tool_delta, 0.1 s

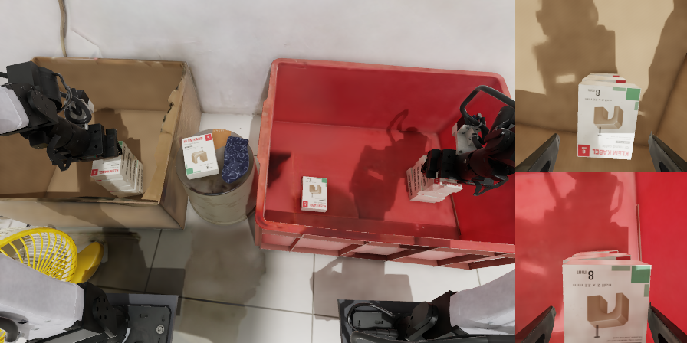R 448 604 283, 12 94 31, 98 -6 -19, 84. L -359 553 304, -3 97 25, 99 -1 17, 83. Camera 730, 0 90 43, 100 0 0

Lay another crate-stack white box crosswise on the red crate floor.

R500501499499500501470 L500500500500500500501
